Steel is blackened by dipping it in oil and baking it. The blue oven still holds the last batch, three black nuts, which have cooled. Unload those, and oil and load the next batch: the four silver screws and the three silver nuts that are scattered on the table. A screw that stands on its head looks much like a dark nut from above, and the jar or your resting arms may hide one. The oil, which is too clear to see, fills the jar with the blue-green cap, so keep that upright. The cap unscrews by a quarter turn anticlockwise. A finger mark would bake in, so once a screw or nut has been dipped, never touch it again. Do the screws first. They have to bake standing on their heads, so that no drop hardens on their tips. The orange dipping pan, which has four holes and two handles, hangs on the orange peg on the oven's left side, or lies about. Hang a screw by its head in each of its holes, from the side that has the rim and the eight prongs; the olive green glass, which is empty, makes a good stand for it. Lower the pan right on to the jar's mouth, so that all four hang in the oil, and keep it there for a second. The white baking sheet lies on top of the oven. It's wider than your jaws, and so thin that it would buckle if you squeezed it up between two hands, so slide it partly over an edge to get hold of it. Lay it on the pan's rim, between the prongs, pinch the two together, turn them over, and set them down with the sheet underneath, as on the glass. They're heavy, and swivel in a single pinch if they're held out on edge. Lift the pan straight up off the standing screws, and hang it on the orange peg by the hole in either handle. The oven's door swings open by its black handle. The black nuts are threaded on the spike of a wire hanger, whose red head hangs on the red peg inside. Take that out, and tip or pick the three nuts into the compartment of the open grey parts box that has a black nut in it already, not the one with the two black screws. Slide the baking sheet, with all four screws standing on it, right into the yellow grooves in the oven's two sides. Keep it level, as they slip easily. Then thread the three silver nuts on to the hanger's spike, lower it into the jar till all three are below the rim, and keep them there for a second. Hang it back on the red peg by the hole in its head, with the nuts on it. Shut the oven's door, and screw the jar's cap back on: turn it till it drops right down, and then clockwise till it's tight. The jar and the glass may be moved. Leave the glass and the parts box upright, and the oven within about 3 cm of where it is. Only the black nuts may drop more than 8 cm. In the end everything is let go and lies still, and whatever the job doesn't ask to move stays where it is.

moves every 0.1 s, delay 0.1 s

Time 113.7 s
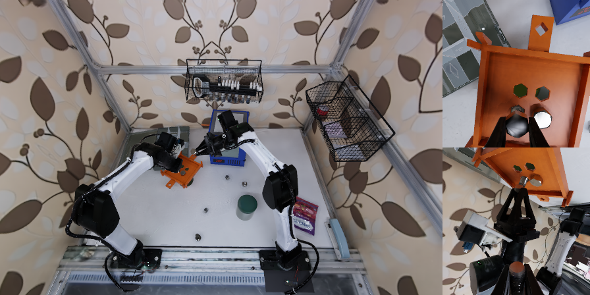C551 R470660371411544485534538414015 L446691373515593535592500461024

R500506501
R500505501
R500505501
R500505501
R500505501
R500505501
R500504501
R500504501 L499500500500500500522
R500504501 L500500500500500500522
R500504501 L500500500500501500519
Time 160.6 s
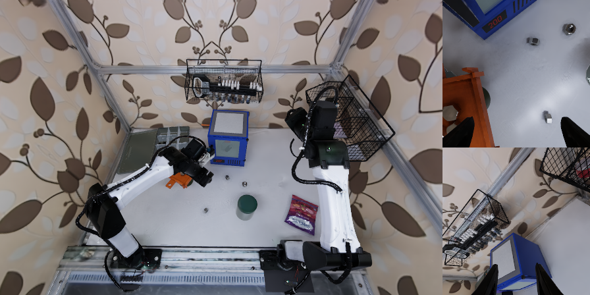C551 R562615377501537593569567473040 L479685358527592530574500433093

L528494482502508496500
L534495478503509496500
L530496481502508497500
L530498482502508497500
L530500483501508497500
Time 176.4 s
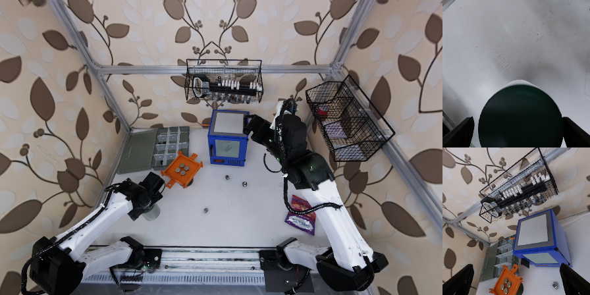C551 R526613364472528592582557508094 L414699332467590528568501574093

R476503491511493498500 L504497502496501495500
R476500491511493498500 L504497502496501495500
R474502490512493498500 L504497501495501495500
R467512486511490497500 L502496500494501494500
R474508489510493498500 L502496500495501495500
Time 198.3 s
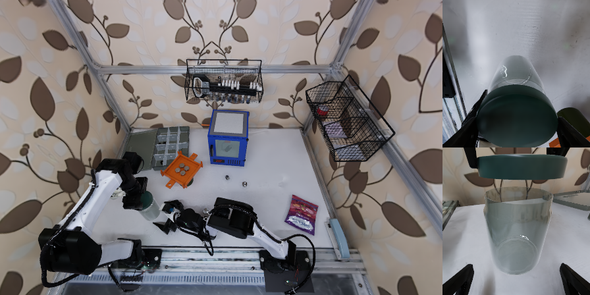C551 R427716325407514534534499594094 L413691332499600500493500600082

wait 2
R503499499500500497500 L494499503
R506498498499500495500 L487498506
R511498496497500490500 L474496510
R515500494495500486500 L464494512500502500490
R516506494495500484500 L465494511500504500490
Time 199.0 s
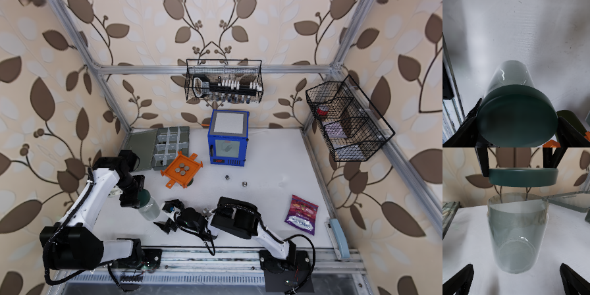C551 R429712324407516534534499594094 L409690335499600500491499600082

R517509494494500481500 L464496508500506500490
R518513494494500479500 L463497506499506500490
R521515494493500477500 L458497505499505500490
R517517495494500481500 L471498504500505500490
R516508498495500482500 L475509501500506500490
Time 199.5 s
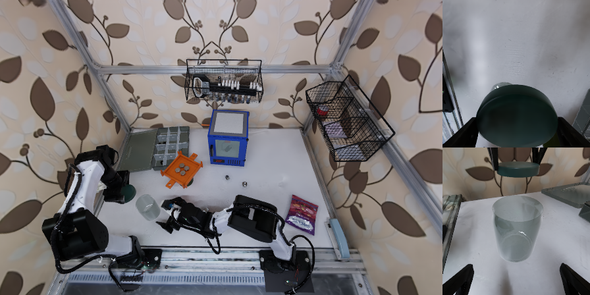C551 R434705322410530532534498594094 L392688339500600500490500600082

R517499501495501481500 L475519500500506500490
R514496502496501484500 L478520500500504500490
R508481507499501488500 L484531500499503500490
R504477510500501490500 L493538501500504501490
R504475512500502490500 L495545501
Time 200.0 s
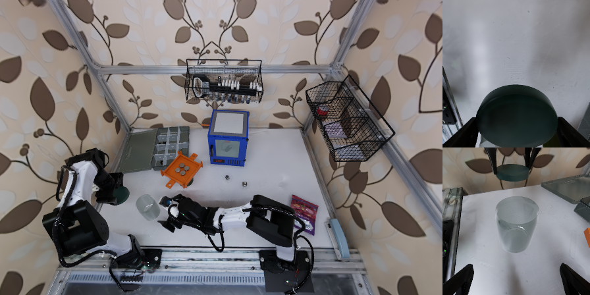C551 R438698321415542531533497594094 L385694338501600499494501600082

R505482512500502491500 L494536502
R505480516501503491500 L493533505503500502490
R505480520502504490500 L493533505503500502490
R505474524502504490500 L494540502
R507471532504506489500 L495536502
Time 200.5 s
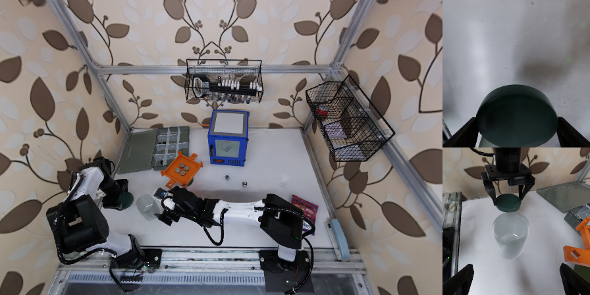C551 R437686325417545533534494594094 L385708338501600498496502600082

R509474537506507487500 L495530503502500502490
R510479541507507485500 L495524504503500502490
R514488543507507482500 L496522502502500502490
R516496545506508480500 L496521500
R517506546506508478500 L497520499
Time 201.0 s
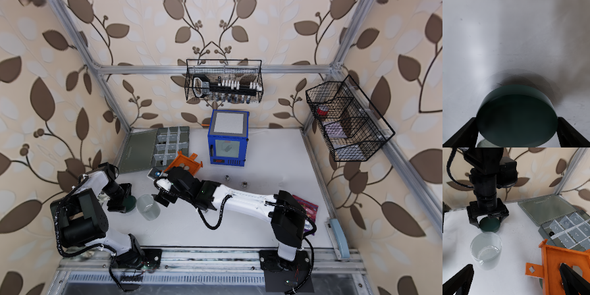C551 R439665340422545544540481590094 L385718339501600499496501600082

R514519535503507479500 L497515498
R517520533502506478500 L497511497
R520516535503506478500 L497507497
R523506541504507478500 L498506496
R521509535503506481500 L499507494
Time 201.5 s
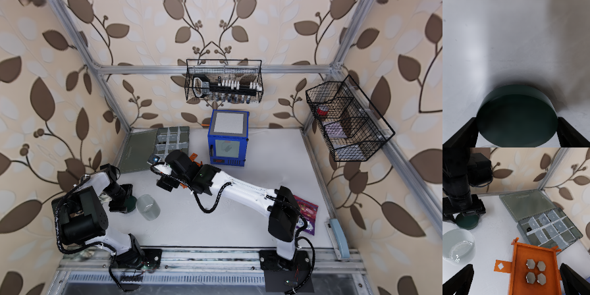C551 R443660352433553552541468585094 L384720340501600501496499600082

R525511532502506480500 L499506494
R528515530501506478500 L499505495
R531511534502506477500 L498503497
R527513530501506480500 L498502499
R532517529501506479500 L498501498
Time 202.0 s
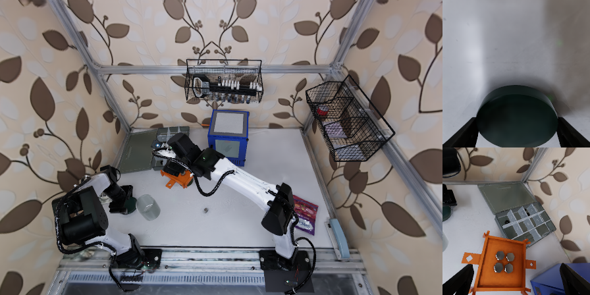C551 R452652364444557560542456580094 L384722339501600500496500600082

R535521528500506477500
R540520532500506476500
R532520526499505480500
R534525525499505479500
R536529524499505477500
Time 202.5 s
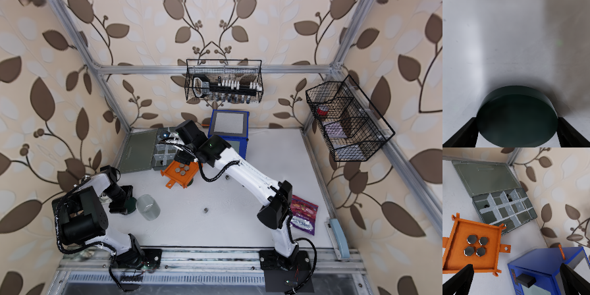C551 R463650373457562566538446575094 L384722339501600500496500600082

R541530529499505475500
R533528525498505479500
R537528525498505479500
R539528523497504478500
R544529525497504476500
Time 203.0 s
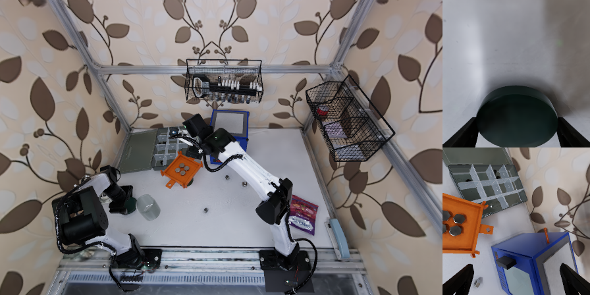C551 R474653380471567569530438573094 L384722339501600500496500600082

R536527521497504480500
R539528520496504479500
R540528519496504477500
R544528520495504476500
R538526518495504479500
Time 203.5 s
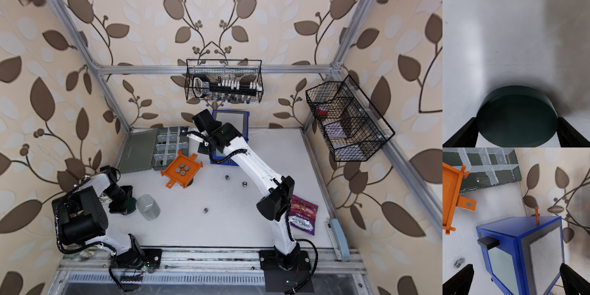C551 R486655387484570570522433571094 L384722339500600500496500600082

R536525515494504481500
R531524511494503482500
R529523509494502483500
R528523509494503484500
R525523508494503486500
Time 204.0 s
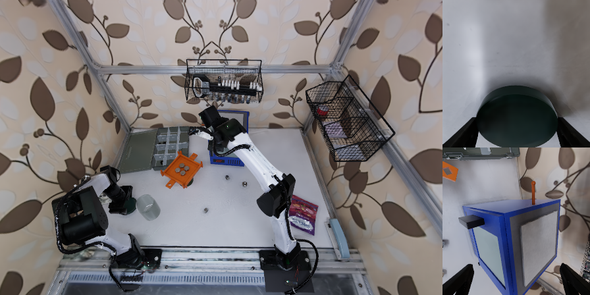C551 R497656391496571570515431571094 L384722339500600500496500600082

R522522507494503487500
R519522506494502488500
R519522506494502488500
R519522506494503488500
R519523506493503488500
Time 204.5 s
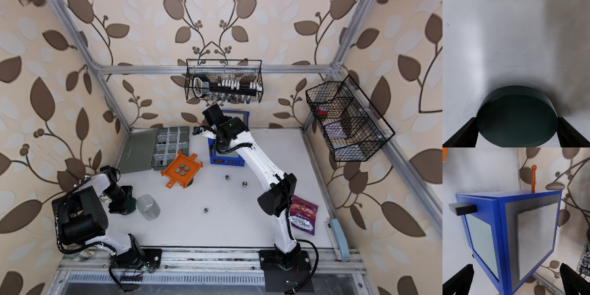C551 R501656393501571570510430571094 L384722339500600500496500600082

R516523505493503489500
R513522504494503491500
R512521503494503492500
R511520502494502492500
R511520502494502492500
R511520502494503492500
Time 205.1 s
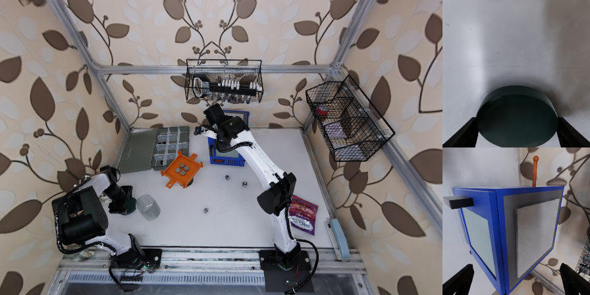C551 R503657394504572569508431572094 L384722339500600500496500600082

R509518502495502493500
R506513501496502495500
R503505499
hold
R500498499
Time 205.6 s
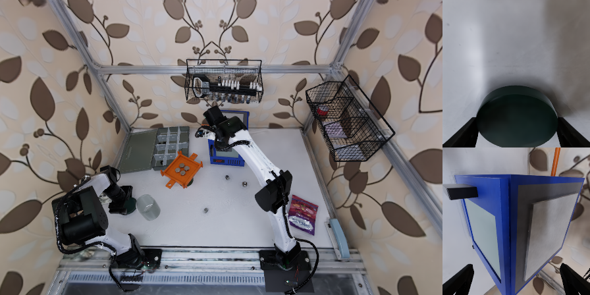C551 R506662394510575565505434575094 L384722339500600500496500600082

hold
hold
hold
R499501502 L501500501501500500514
R500503504 L501500501501500500513
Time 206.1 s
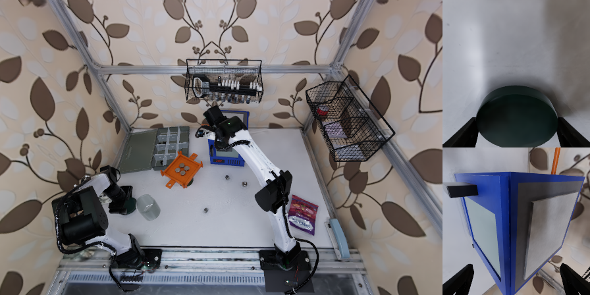C551 R506662394510575565505434575094 L384722339500600500496500600082

R501505506 L501499501500500500512
R501508508 L500496502
R502512510 L500489503
R501515512 L499481504
R501515512 L501470507502503501500
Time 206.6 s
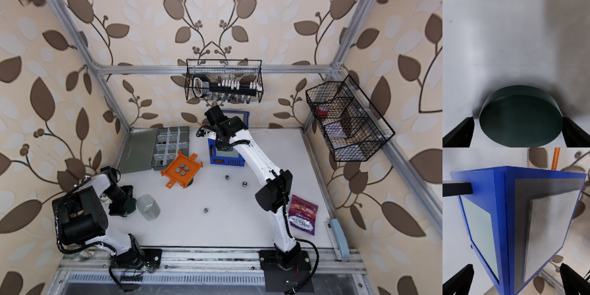C551 R508664396512575565506434575094 L384722337501600498496502600093

R499513512 L502460510504505501500
R498514510 L508458513504512502500
R497512508500498502500 L514460513503517501500
R496512506500498502500 L521463515503523501500
R496512505500498502500 L523465516503526502500
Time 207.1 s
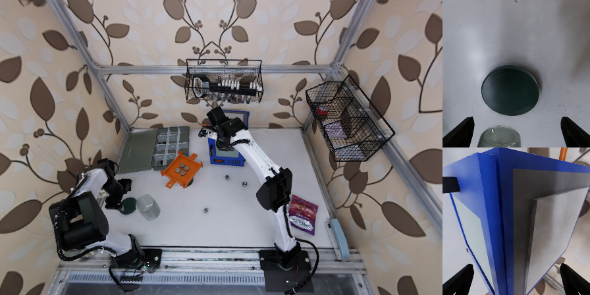C551 R509667399512575565506434575094 L386710341499600501505499600093

R496510504500497502500 L524465517504528502500
R496508503501497502500 L523464518504529502500
R497505503501498503500 L522464518504529502500
R497503502501498503500 L522464518505529502500
R497500501502498503500 L522465518504529502500
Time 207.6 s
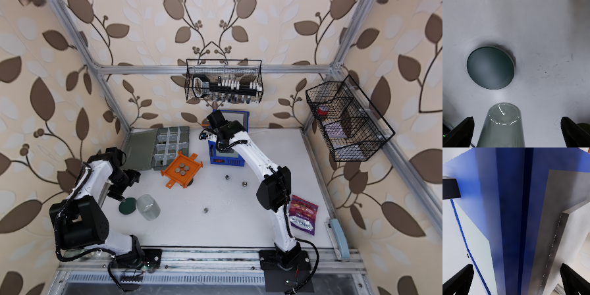C551 R509672400513575565506434575094 L396698348498600505541496591093

R498502500501498503500 L523467517504529502500
R499503499500498503500 L523467518504529502500
R499504498499498502500 L523469518503530502500
R499505497499498502500 L523471518503530503500
R500506496498498501500 L524471519503530503500
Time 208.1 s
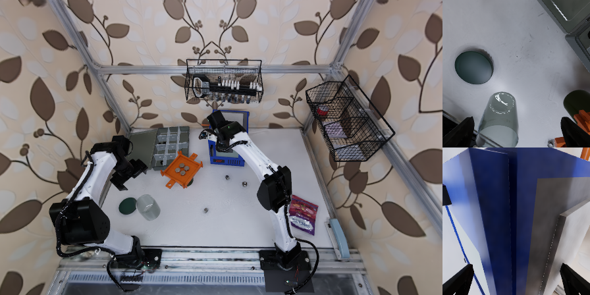C551 R508673402512573567507432573094 L404686355499599510569493572093

R500506496498498501500 L524476518503530502500
R500506495498498501500 L523481519503530502500
R500506495498498501500 L523489518504530502500
R500506495497497501500 L525495519504530502500
R501505495497497501500 L526497521505531502500
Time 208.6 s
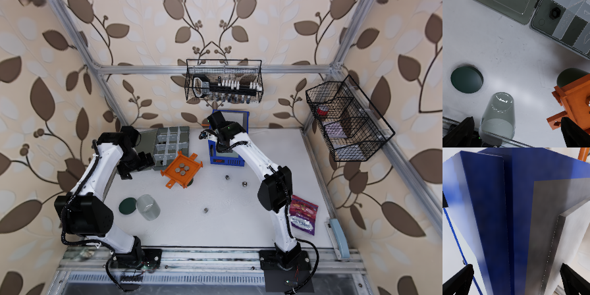C551 R508673402512573568507431572094 L411681360500599512588494547093

R500505495497498500500 L526497525507531501500
R500505495497498500500 L526497528508531501500
R500505495497499500500 L527497529509531500500
R500505495497499500500 L529496530509531500500
R500505495497499500500 L529496530509531499500
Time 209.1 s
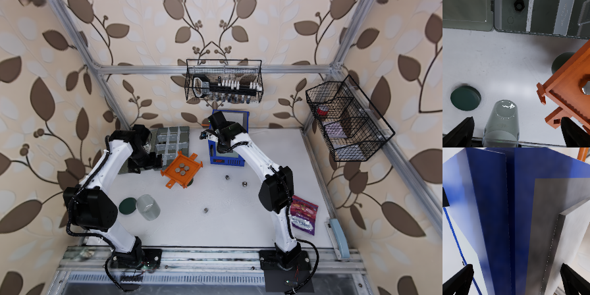C551 R508673402510573568507431572094 L420684366502599512599497510093

R500505495497499499500 L530496530509531499500
R501505496497499499500 L531496530509531498500
R500505496497499499500 L525494524509523498500
R500505497 L524494523509522498500
R500504497 L523493522508521498500
